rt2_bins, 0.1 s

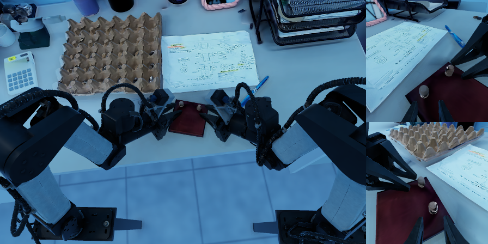R 301 -34 30, 52 77 -36, 83 -56 -1, 26. L 308 55 32, 56 -74 -36, -80 -60 0, 26. Camera -2 -11 687, 38 6 -92, 2 -100 -6

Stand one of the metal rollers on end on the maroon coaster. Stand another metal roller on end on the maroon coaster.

0 125 113 133 123 132 124 183 122 143 133 133 133 126 184
